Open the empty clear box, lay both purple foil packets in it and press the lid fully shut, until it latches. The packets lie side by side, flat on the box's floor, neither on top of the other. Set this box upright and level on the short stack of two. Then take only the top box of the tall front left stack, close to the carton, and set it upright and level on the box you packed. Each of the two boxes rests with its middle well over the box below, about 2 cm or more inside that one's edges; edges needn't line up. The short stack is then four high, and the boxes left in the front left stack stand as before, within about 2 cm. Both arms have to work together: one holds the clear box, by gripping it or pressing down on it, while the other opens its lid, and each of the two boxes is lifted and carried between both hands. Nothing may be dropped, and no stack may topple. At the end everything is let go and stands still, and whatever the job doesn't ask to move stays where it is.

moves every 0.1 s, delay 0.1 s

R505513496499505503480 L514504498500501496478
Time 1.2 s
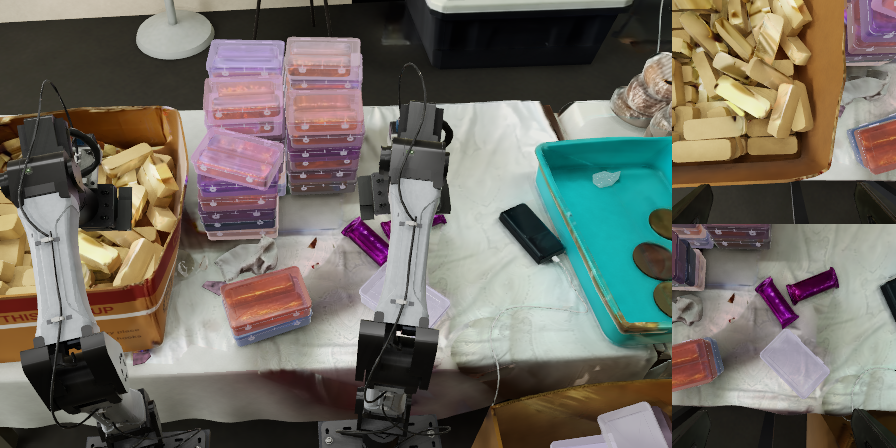C549 R527700434498588548600498507092 L405700426497588547600500505092

R511527493499509506480 L527507497500501493478
R510522493499509506490 L524506497500501493489
R508521493500509508500 L528504499502499491500
R508524496501510509500 L533505500502499488500
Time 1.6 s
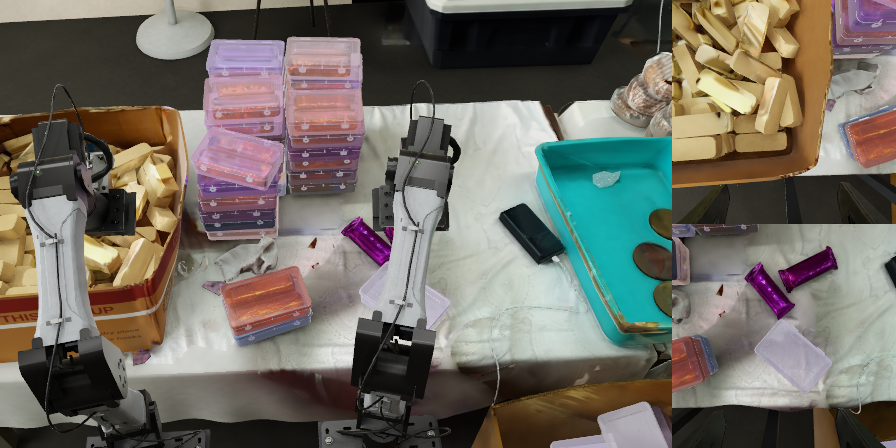C549 R531708433499590544600501500072 L410703426501589545600497504071

R510531494500512510500 L539508500501499486500
R510534494499512511500 L541508500500498485500
R511534495500513512500 L542509500500498484500
R510532495500513512500 L541508499499498484500
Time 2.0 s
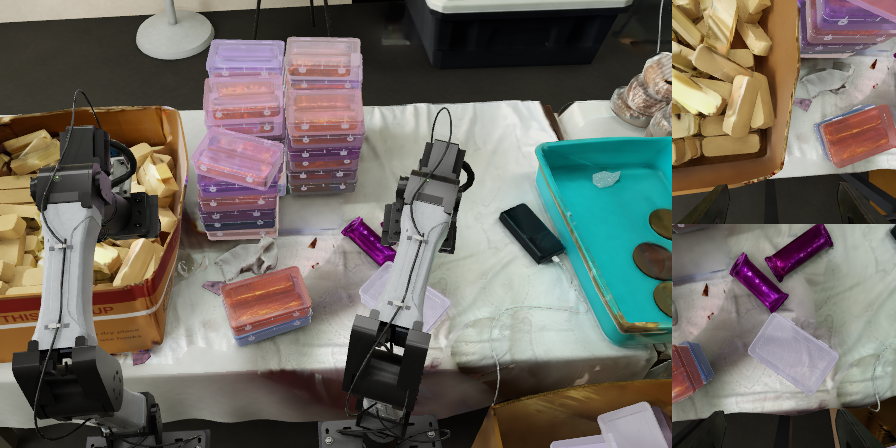C549 R537722431497591542598510485072 L423707427512588545599485502071

R509533496499512512500 L540508498499498484500
R508533497498512511500 L539507499499498484500
R509535497498512511500 L539507498499498485500
R506528498498509510500 L531505497499498487500
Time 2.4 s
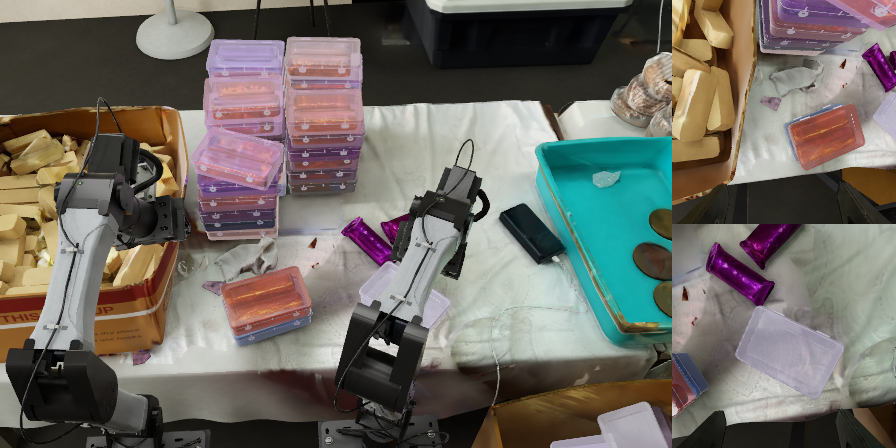C549 R541734429494592540594518471072 L434710427523587544596473502071

R507530498497509511500 L531505497499498487500
R508533499498510511500 L533505497499498486500
R510539497497512512500 L538507497498499485500
R505528496497509510500 L529505496498499488500
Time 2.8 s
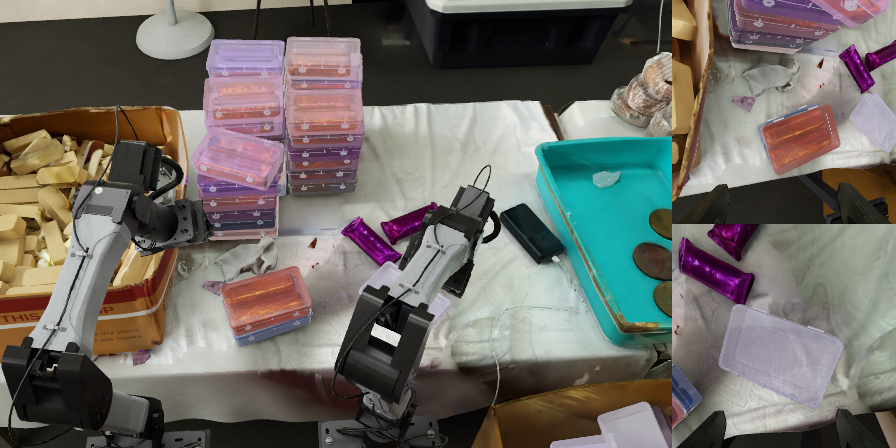C549 R545746428490593536588525460072 L444713428532584544593463502071

R505527497498510510500 L531505496497499488500
R508529499500511509500 L536506497498499486500
R509535496498512511500 L539507496497499485500
R506535495498510510500 L541510494496499484500
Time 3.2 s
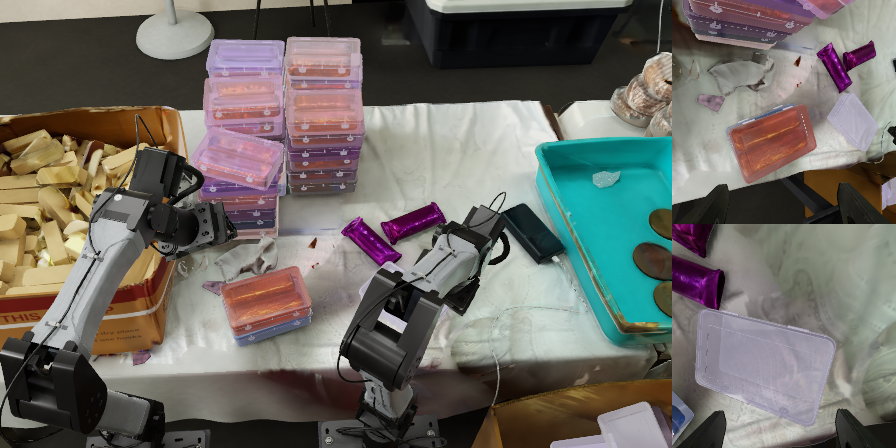C549 R548755427487593535582529451072 L452716429540581543589455502071

R503532497500508508500 L543509494496499484500
R500525498500506506500 L538509493495499485500
R498522499500504505500 L536513493493498487500
R498521500501502504500 L536519495492498488500
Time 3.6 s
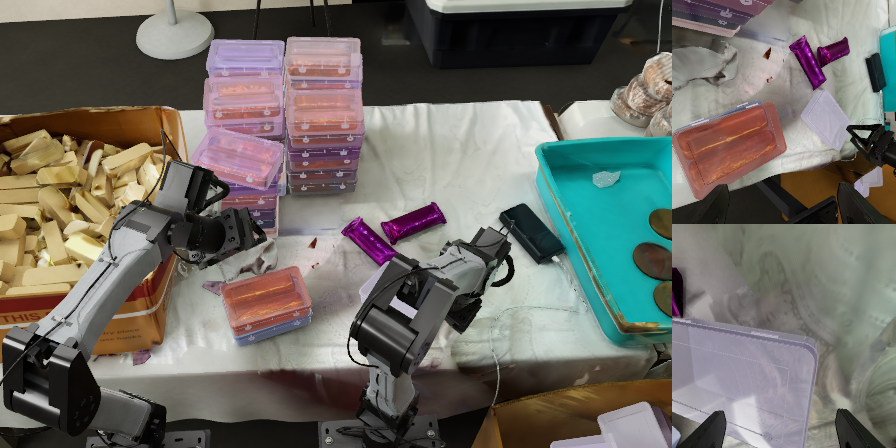C549 R550766425485593534576533444072 L464719429550575543583444502071

R498522500501502503500 L538525495491499489500
R497516499501501503500 L527522495491499492500
R499515493497501501500 L529520492492499491500
R500521485493501499500 L535516493494499488500
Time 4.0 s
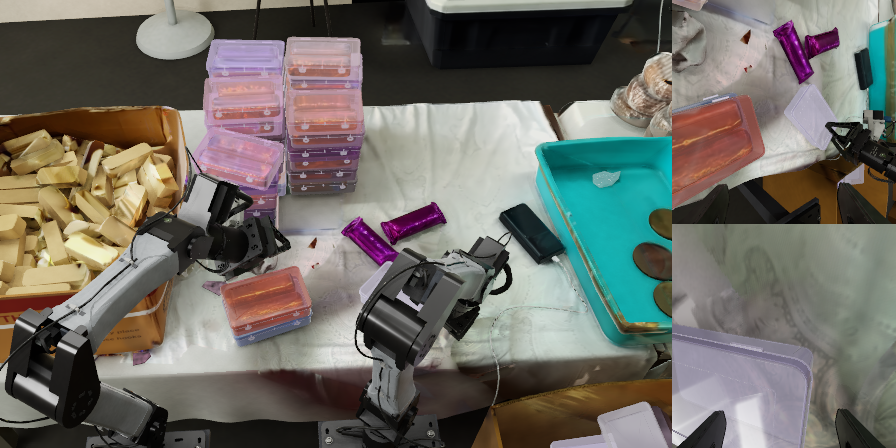C549 R550771426484592535575534444072 L475726429557572540577437505071

R501524481490502499500 L535517491494500489500
R515519484491503496500 L534522489492499489500
R529514487491504493500 L536522489493499489500
R535512488491503491500 L532521489493499490500
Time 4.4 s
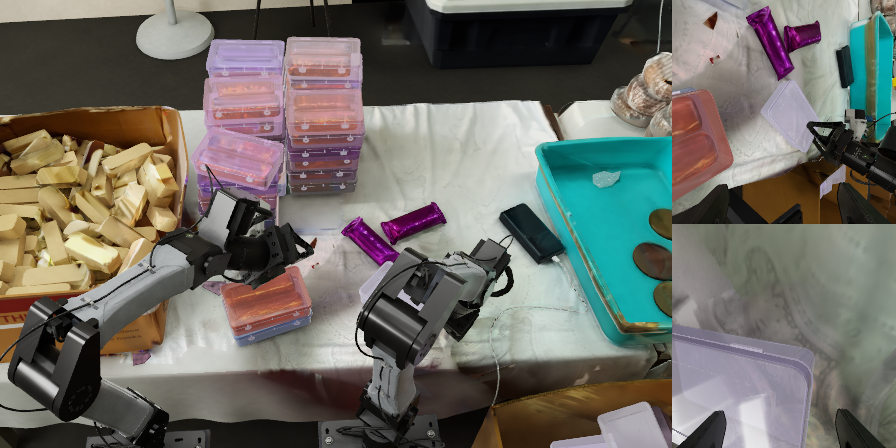C549 R550772426482591537574537444072 L486730428565565539569428504071

R539511487490503489500 L532523488493499491500
R537512485490502490500 L533523489494498490500
R532512485490502491500 L530522489494498492500
R531512484490501492500 L529526489493498492500
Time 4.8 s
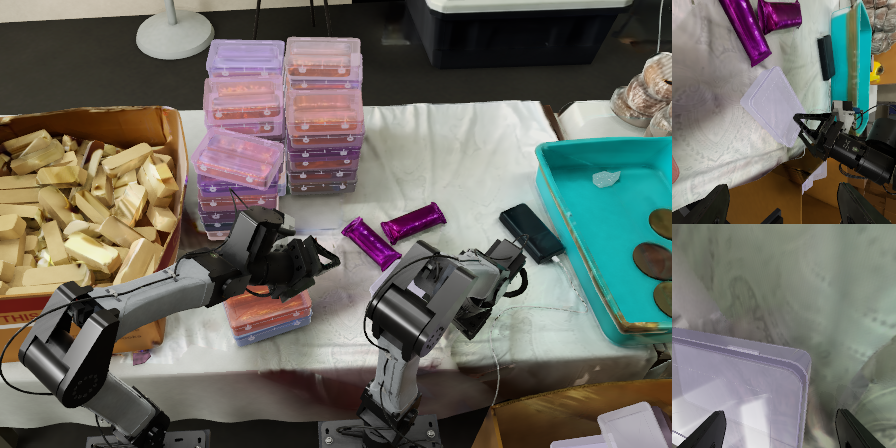C549 R556771427484591537574536443072 L498736425574557537560420504071

R531513483490501493500 L531525491494498491500
R530513483491501493500 L528524491494498493500
R530513483491501493500 L528526490493498493500
R530513483490501493500 L531524491494497491500
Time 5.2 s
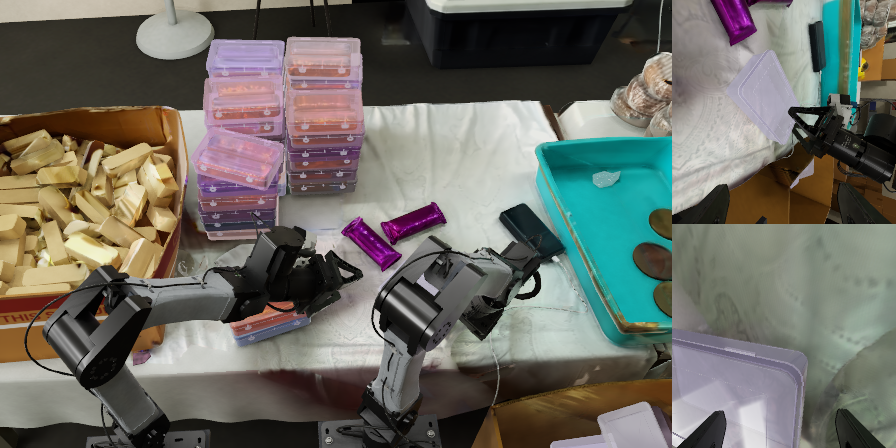C549 R562771427484591538574537443072 L510742423580548535550413505071

R529513484490501493500 L528523491494497493500
R523513484490501493500 L529521493494498493500
R519513484490501493500 L534513498497498490500
R517513484490501493500 L532509500498498490500
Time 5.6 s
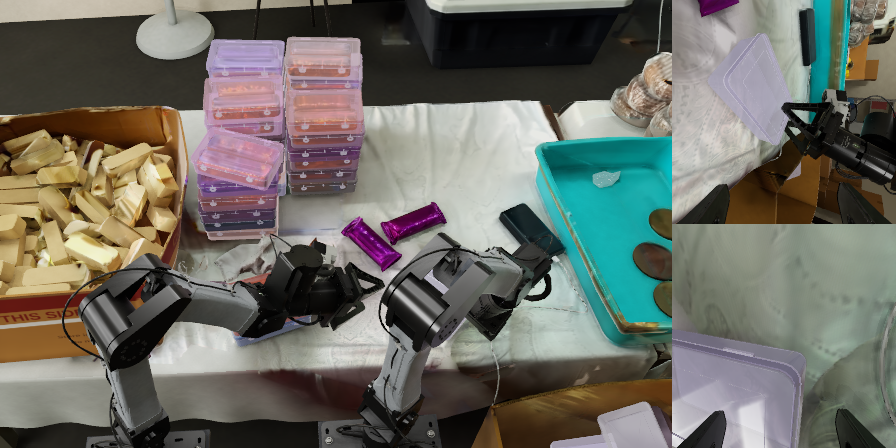C549 R565771427484591537574536443072 L520747421585541534541409506071

R510500490495500494500 L526511500497498493500
R505489496499499495500 L521507502498497494500
R501480500502498496500 L519505503499498495500
R500476504505497496500 L515504502499498496500
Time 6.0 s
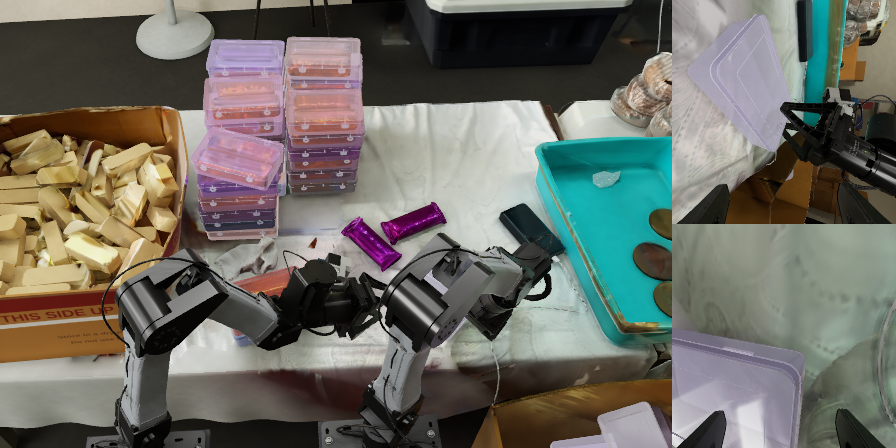C549 R565771425484592536574535443072 L527753421587536534536407508071

R504475511505497497500 L514507503500499497500
R508476515504498499500 L514508504500499497500
R511478517503499499500 L514510504
R509483516503499500500 L512508502
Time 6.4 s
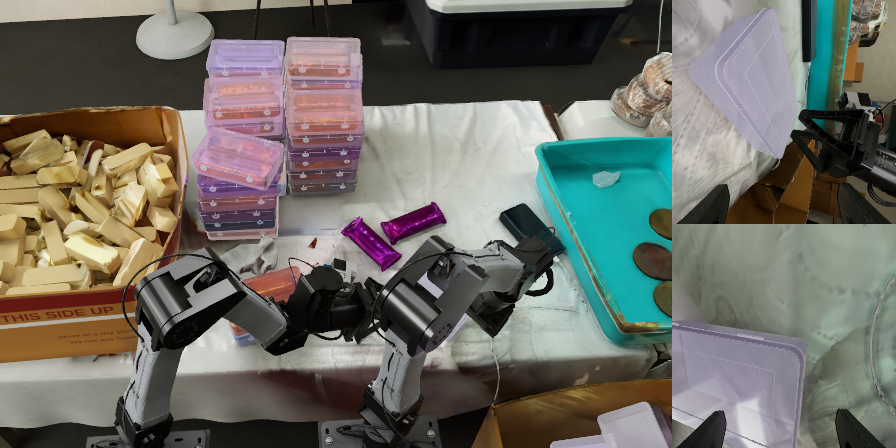C549 R566766425484592535575534443072 L529758421587536534535407509071

R504489512 L511504502
R502490510 L509502503
R502489510503499500500 L508502503
R502488510503499499500 L508503503
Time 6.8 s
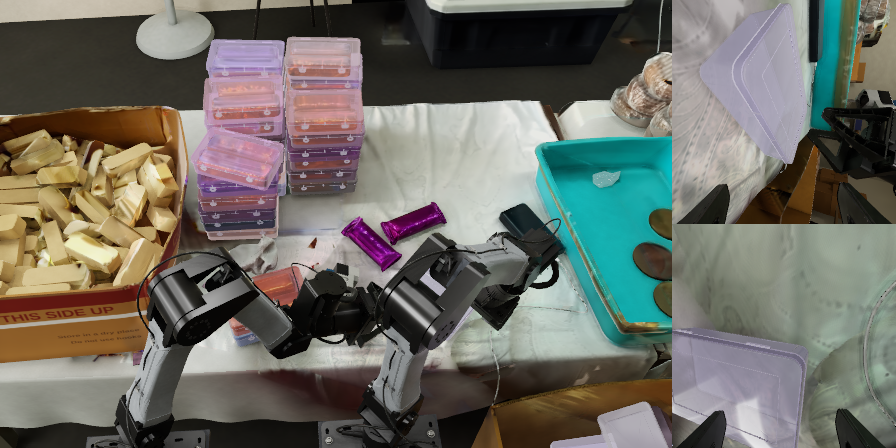C549 R567764427484592535575534443072 L530762422587536534535407509071

R501488510503500499500 L508503503
R501488509503500499500 L507502503
R502489509503500499500 L507499503
R503489509503500498500 L507496503
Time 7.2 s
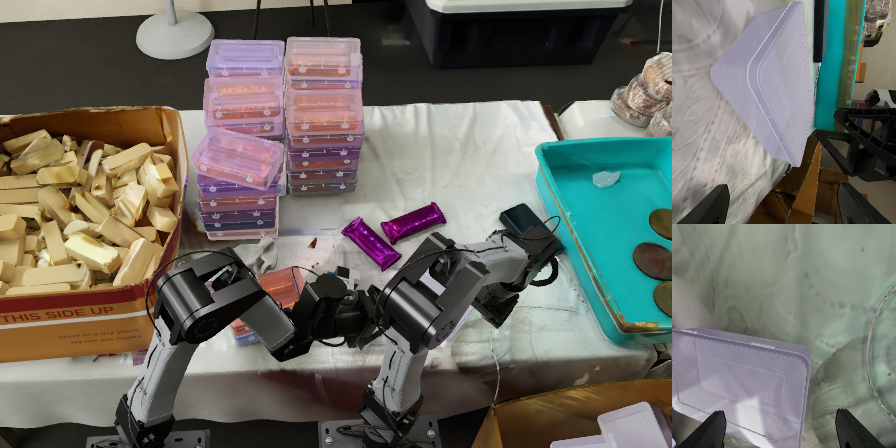C549 R566763427484592534575534443072 L531765422587536534535407510071

R503489508504500498500 L507494503
R503490508503500499500 L507494503
R503490507503500498500 L506494502
R503491507503500499500 L506495502
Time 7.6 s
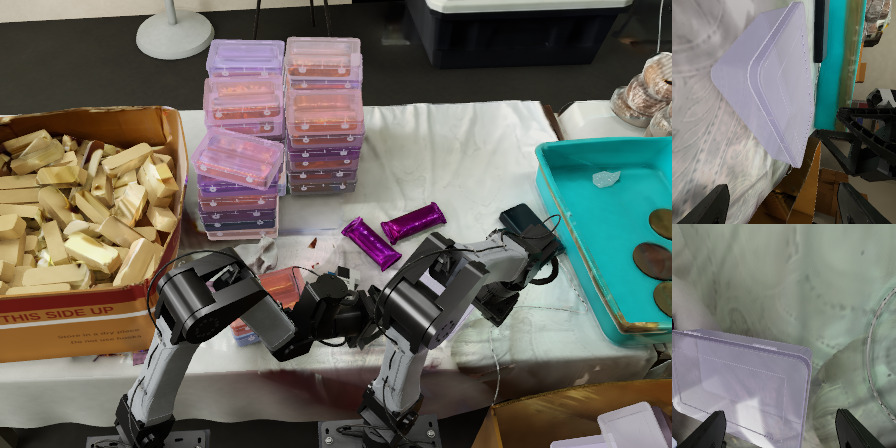C549 R567762428484592535575534443072 L531764422587536534535407509071

R501494504 L505496501
R501495503 L503498500
R499497502 L502499499
R499497501
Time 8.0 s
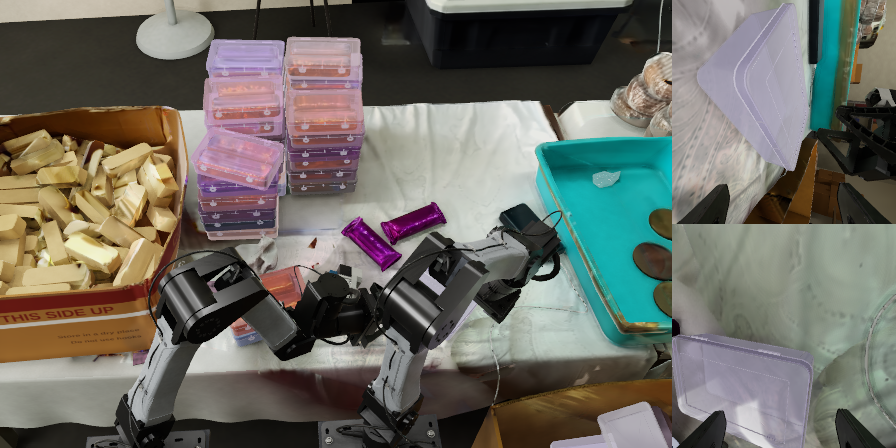C549 R567761429485592536575535444072 L532763423587534535533406509071

R500498501
hold
hold
hold
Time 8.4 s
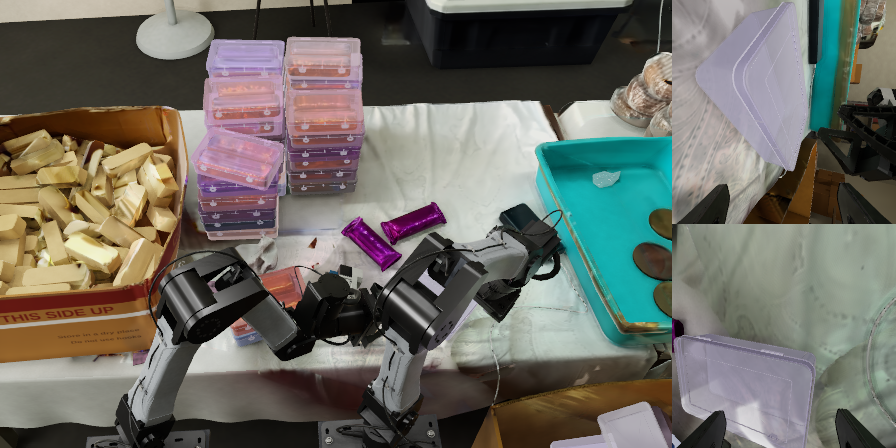C549 R567760430485592537575535444072 L532763423587534535533406509071

R500510501 L506503504
R500519502 L513506508
R499529502 L517508509500500499500
R493540497497500503500 L516508508
R490542490494500504500 L515506506
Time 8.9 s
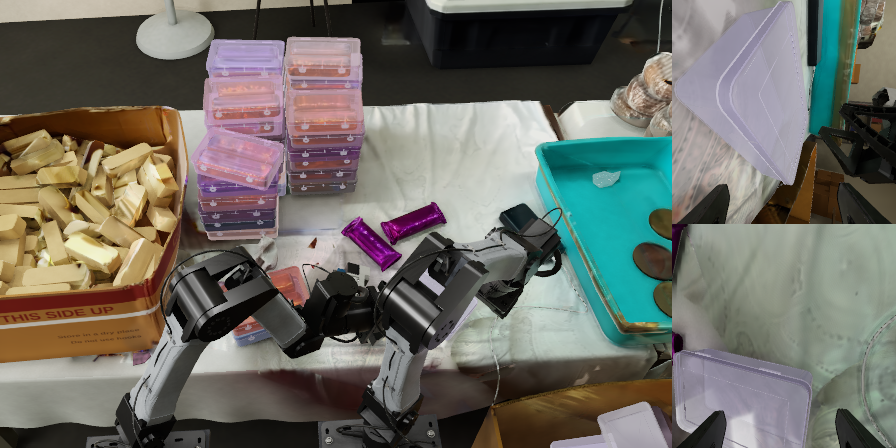C549 R570762433489590542577534446072 L537765425588533535532406509071

R490538485491501505500 L515502504
R491531483490501504500 L511501504
R493528483490501503500 L507503504
R492526483491500502500 L503505505
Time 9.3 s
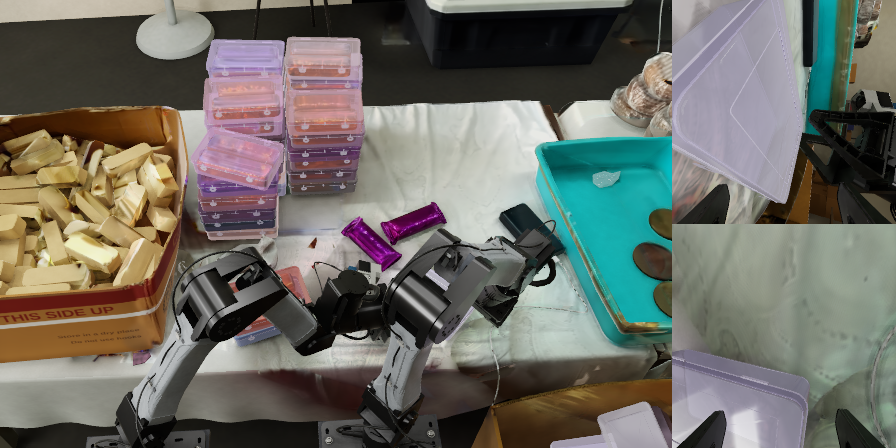C549 R569768431487591539576534445072 L542764427588531535530405508071

R492524484491500503500 L502505505
R492521486492500503500 L502502502500502500500
R493519487493500503500 L503498498500504498500
R493518488494500502500 L503496495500505497500
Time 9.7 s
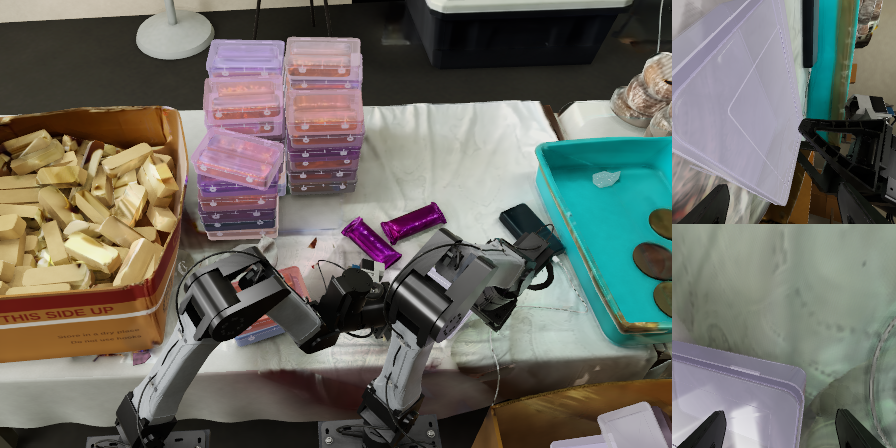C549 R568770430487592536576533444072 L543765428588531535530405508071

R493518488494500502500 L504493494500506496500
R493517489494500503500 L504493493500506497500
R494515490495500502500 L503495493500506497500
R495510495498500502500 L502495495500505498500
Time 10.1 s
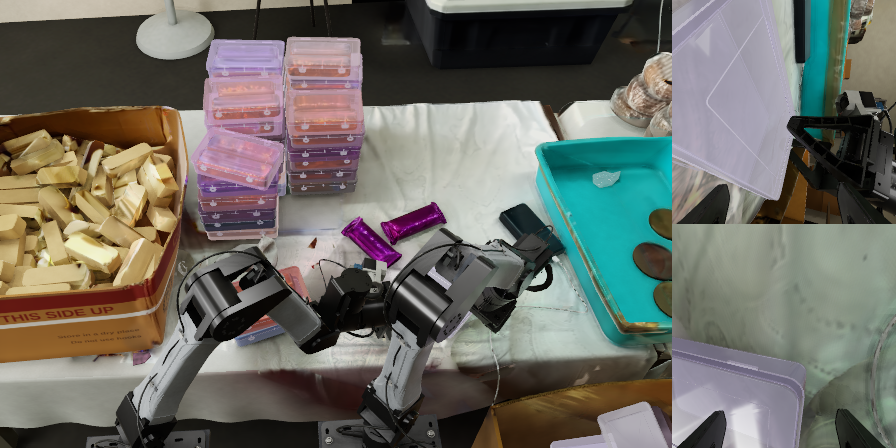C549 R568771430487593536576532443072 L544763427590527532527404506071

R495506499500500502500 L502496495500505498500
R498500503501500502500 L501496497500504498500
R500494506502500502500 L501495498500503498500
R506488497505500506500 L502493497501504497500
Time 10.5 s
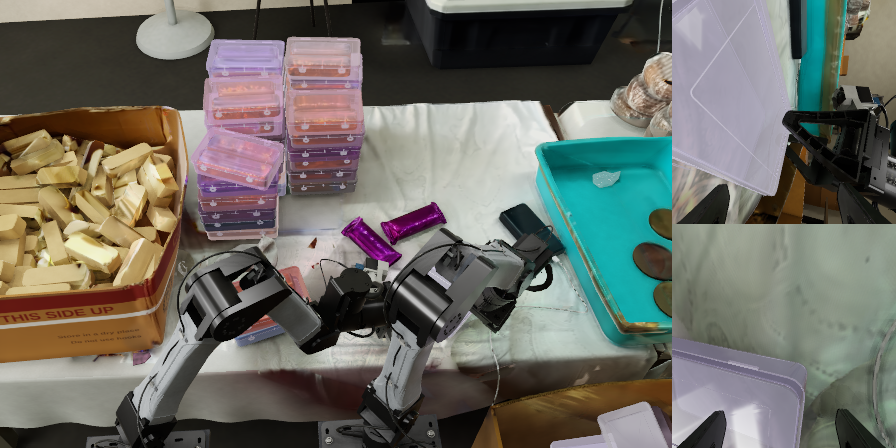C549 R568771430487592536576533444072 L545762427591526531526404505071

R513482488509499509500 L503490495501505496500
R522479481514499511486 L499479500502505496500
R525481477516498512486 L495468506502504496500
R521483487517496509493 L494464508503503496500
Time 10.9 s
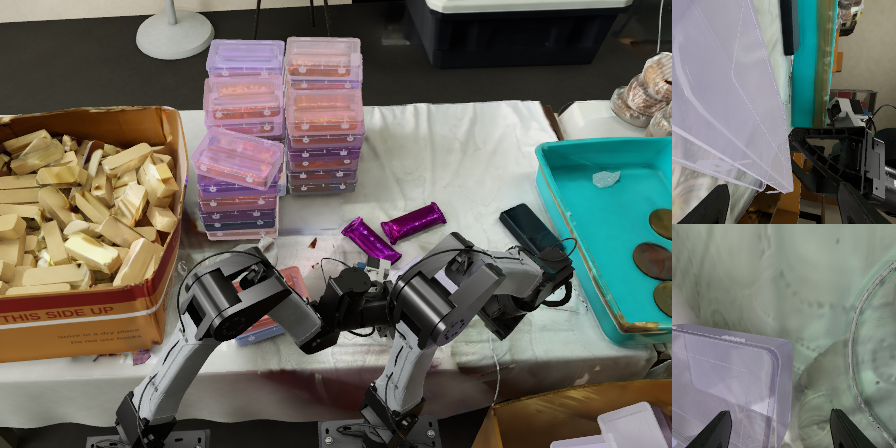C549 R571767423477588541568545443062 L546760426593524529524403504071

R512483490519495509477 L496458509503502495500
R502484489521495511478 L499457509504502496500
R493489486522496514468 L501460508503502497500
R487493486523497515477 L502459509503502497500
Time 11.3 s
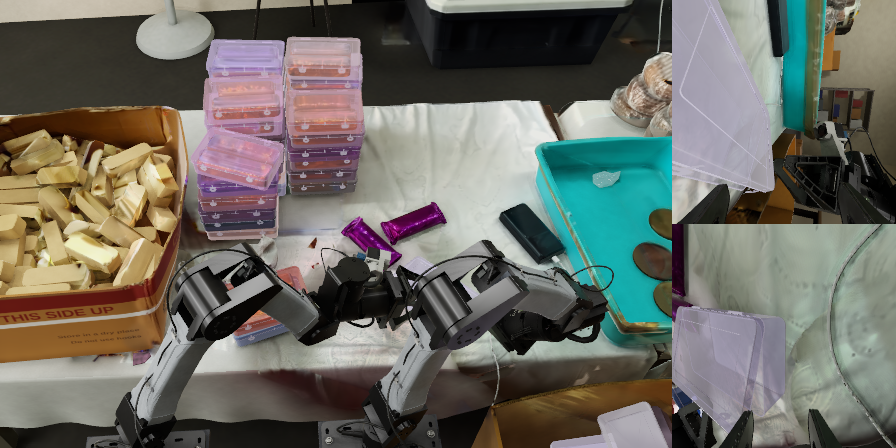C549 R572764415461575554558565451025 L546754428593523529523403504071

R483495491524498516475 L502458510503502496500
R480497495524499516485 L502458510504502496500
R475499507524498515500 L501463509504502496500
R474500518524498514500 L500466508503501497500
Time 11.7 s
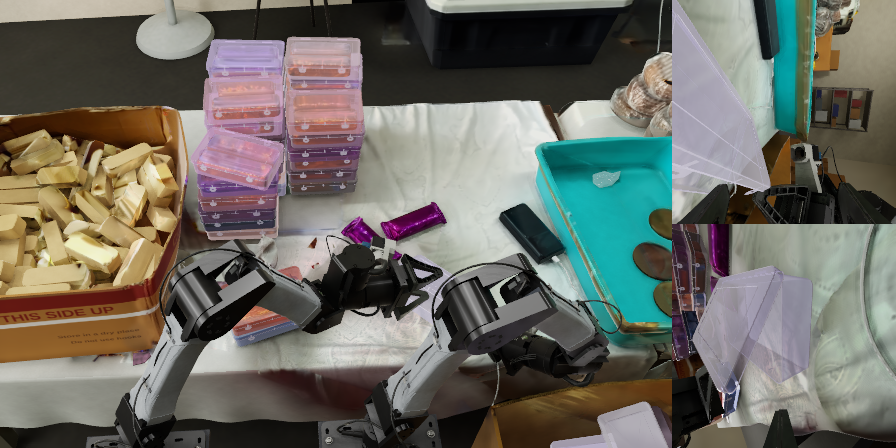C549 R564764412446554565541584465000 L548748430593522528522403504071

R476497527520500506500 L499471506503501497500
R477495532515501499500 L498473505503501497500
R484502527509502500500 L497474505503501497500
R491507519503504505500 L496475505503501497500
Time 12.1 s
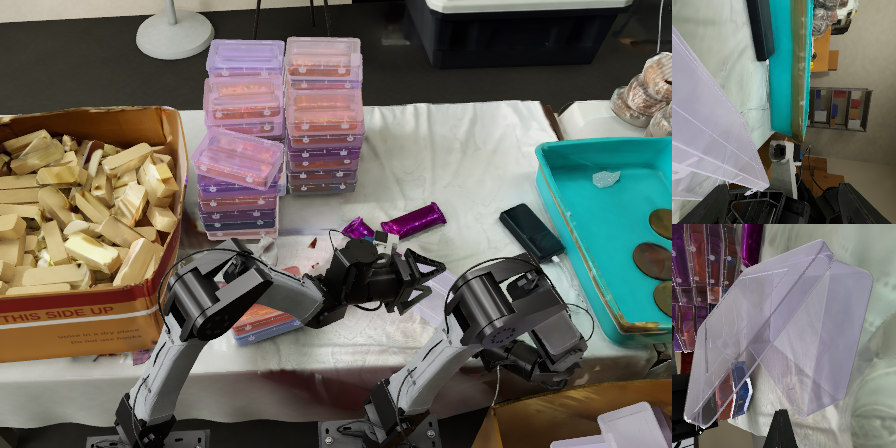C549 R557766419442543570541589479000 L549746431593522528522403504071

R495513507498503506500 L498486507502501499500
R494517499494500506500 L500497509500501501500
R494512497495500505500 L506492516
R495511496496499502500 L511489523
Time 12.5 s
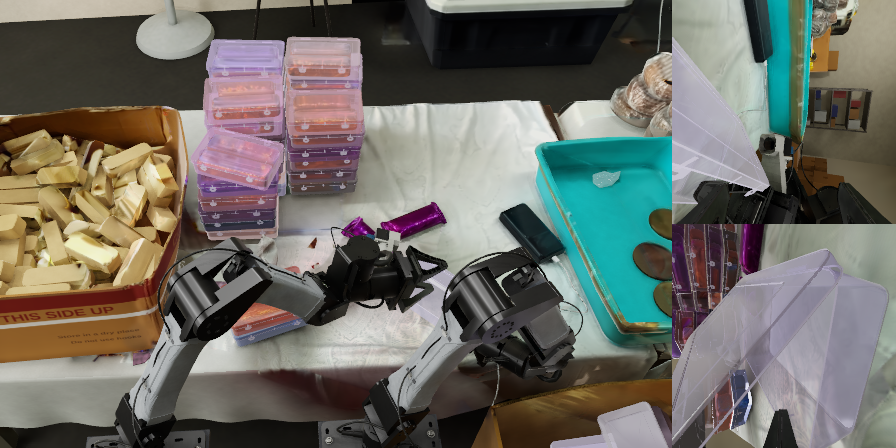C549 R556769422443541571538590478000 L550745432593523529522403504071

R495509496496498502500 L515488527
R494510495496498501500 L516488529
R495510495496498501500 L517490529
R495510495496498501500 L517493530
